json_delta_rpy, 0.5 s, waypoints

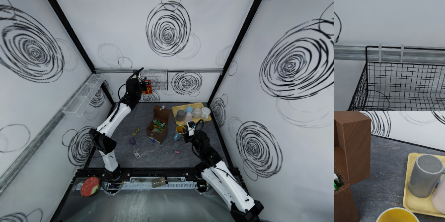R 241 -197 261, 88 35 -31, 37 -93 0, 30. L 536 124 463, 100 1 -3, 1 -100 2, 9. Camera -121 -57 892, 64 -1 -77, -1 -100 1

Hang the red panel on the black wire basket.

{"right": {"position": {"x": 0.0, "y": -0.1, "z": -0.1}}, "left": {"position": {"x": 35.6, "y": -2.4, "z": -14.4}, "rotation": {"roll": 1.4, "pitch": 1.4, "yaw": -0.7}, "grip": 0.04}}
